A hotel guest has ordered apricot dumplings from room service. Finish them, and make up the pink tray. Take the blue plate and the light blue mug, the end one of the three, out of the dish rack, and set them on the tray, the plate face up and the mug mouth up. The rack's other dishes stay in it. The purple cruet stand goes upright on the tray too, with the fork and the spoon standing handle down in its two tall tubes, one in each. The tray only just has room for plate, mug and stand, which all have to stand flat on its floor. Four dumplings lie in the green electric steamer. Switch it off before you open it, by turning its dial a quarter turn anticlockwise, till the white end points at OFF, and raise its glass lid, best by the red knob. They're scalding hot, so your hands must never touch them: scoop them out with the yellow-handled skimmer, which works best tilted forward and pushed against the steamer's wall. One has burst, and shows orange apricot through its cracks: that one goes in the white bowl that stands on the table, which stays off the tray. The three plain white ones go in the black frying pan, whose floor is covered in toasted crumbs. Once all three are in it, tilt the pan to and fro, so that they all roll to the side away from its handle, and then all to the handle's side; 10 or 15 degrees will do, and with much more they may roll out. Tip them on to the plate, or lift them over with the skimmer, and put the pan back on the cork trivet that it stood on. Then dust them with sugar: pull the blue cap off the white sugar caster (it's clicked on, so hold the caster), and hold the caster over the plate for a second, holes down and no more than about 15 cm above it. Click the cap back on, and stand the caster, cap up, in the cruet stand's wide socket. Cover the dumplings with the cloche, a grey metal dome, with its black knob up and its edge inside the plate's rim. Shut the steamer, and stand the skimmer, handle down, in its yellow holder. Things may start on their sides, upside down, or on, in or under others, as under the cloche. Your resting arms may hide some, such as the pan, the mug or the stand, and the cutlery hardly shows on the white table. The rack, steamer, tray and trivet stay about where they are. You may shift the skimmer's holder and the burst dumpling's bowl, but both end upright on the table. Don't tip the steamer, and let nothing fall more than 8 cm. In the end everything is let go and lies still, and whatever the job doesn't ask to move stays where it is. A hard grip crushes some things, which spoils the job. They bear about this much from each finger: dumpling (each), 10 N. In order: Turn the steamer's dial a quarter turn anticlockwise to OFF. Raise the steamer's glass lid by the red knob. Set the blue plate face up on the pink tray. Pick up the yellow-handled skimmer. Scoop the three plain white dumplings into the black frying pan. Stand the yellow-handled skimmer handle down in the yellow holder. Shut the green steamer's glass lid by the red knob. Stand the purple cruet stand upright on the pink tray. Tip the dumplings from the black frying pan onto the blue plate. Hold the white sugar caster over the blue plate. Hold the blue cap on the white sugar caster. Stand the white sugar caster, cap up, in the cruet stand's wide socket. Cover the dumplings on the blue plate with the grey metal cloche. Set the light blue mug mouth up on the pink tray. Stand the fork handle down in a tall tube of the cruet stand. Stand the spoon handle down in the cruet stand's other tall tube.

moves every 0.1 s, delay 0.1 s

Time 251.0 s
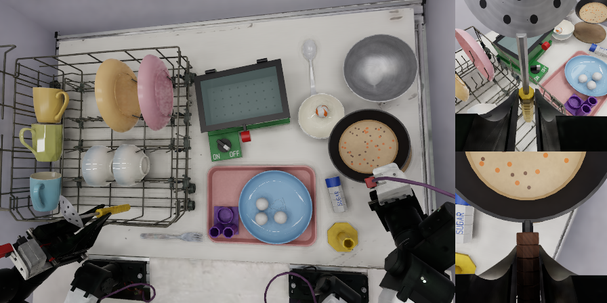C578 R557690239496577564592478532019 L410641232570514570571501429016

R513536504502513514490
R508543499501511513490
R502545495500509512490
R499534496500506510490
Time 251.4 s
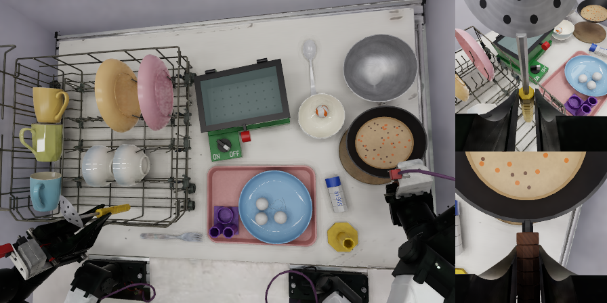C578 R562698240497576564597486520019 L410641232570514570571501429016

R497528497501504508490
R494524497501502507490
R491526495500502507490
R490525494499502508490
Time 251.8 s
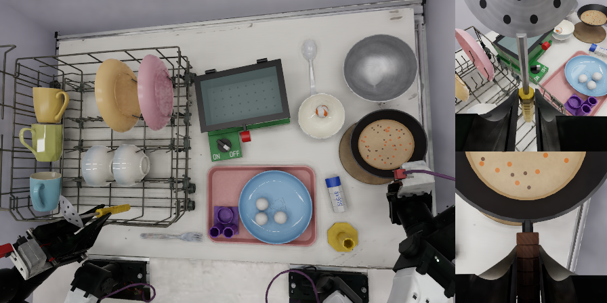C578 R563705239497576565598490516019 L410641232570514570571501429016

R490523494499501507490
R491520494499501507490
R490520494499501507490
R490520493499501507490
